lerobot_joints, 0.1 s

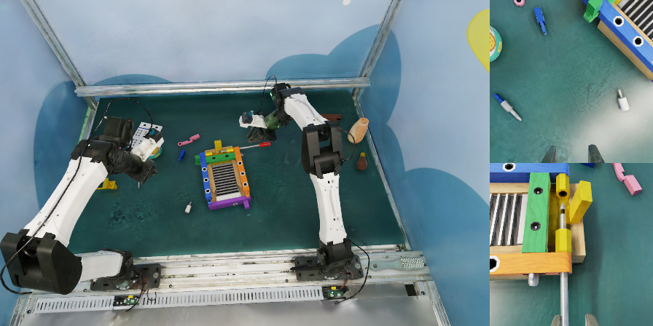R joints 12 139 120 -66 -45 -86, 455 -92 89, -8 71 -70, 99 14 3, 15. L joints -11 72 64 -59 10 22, 272 221 189, 35 -24 -90, -57 -82 0, 21. Camera -196 -40 946, 54 -3 -84, -5 -100 0
{"right_j1.pos": 11.8, "right_j2.pos": 138.9, "right_j3.pos": 120.1, "right_j4.pos": -66.0, "right_j5.pos": -45.1, "right_j6.pos": -85.6, "right_grip.pos": 16, "left_j1.pos": -11.0, "left_j2.pos": 71.9, "left_j3.pos": 64.5, "left_j4.pos": -59.4, "left_j5.pos": 10.3, "left_j6.pos": 21.7, "left_grip.pos": 23}

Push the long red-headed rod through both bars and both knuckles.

{"right_j1.pos": 2.5, "right_j2.pos": 135.9, "right_j3.pos": 114.7, "right_j4.pos": -67.2, "right_j5.pos": -50.6, "right_j6.pos": -88.6, "right_grip.pos": 15, "left_j1.pos": -11.0, "left_j2.pos": 71.9, "left_j3.pos": 64.5, "left_j4.pos": -59.4, "left_j5.pos": 10.3, "left_j6.pos": 21.7, "left_grip.pos": 23}
